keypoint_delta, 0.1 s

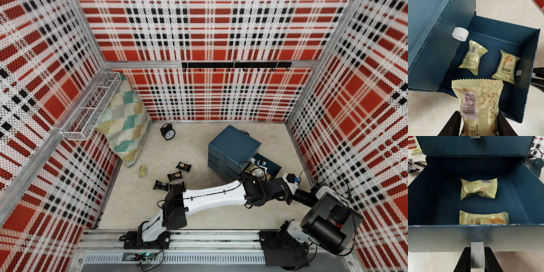R 350 784 338, -70 37 61, 66 1 75, 13. L 221 694 316, 23 73 64, 93 4 -37, 35. Camera 895, 0 77 64, 100 0 0

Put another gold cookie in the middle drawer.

R500500500509500510492500491 L529520540514494497528490506
